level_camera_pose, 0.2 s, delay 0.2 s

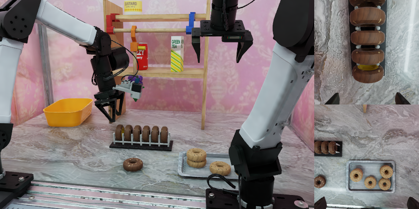R 159 55 703, 5 89 45, 99 0 -10, 95. L -138 254 845, 24 97 -3, -14 1 -99, 70. Camera 358, 0 25 97, 100 0 0
R540514426505589545599500490095 L466564461524597497486501401070

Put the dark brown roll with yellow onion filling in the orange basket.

L468576462524597497485501401070
